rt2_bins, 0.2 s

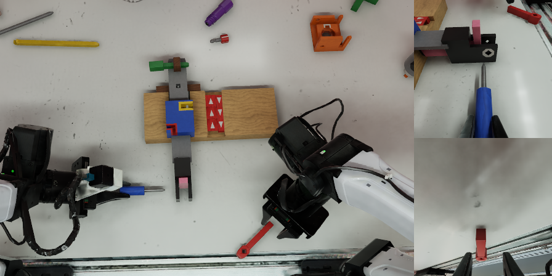R 94 -156 38, -31 30 -90, -71 -70 1, 32. L 165 119 25, 2 -87 -49, -100 -1 -1, 16. Camera 0 0 854, 31 -5 -95, -3 -100 4

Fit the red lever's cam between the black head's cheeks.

0 127 130 124 128 128 128 166 128 128 128 128 128 128 255
